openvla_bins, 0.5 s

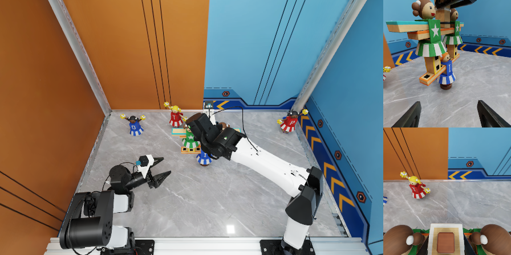R 61 -11 784, 2 -35 94, 100 1 -2, 31. L -112 160 815, 87 -36 34, 49 66 -56, 70. Camera 883, 0 -64 -77

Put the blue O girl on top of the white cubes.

129 130 130 129 130 127 0 128 128 128 128 128 128 195
